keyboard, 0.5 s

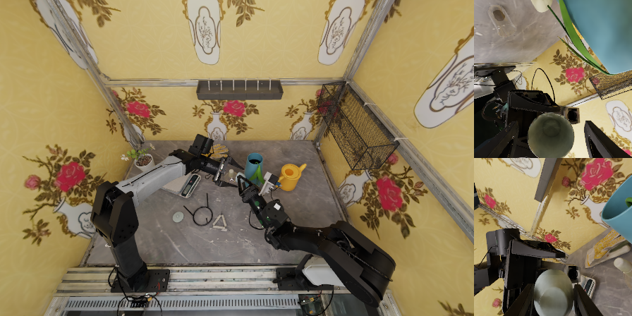R 16 568 365, -51 -15 85, 36 86 37, 38. L -2 569 378, 90 39 -17, 36 -48 80, 67. Camera 800, -1 77 64, 100 1 0

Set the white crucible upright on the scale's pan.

R> x38 L> x42
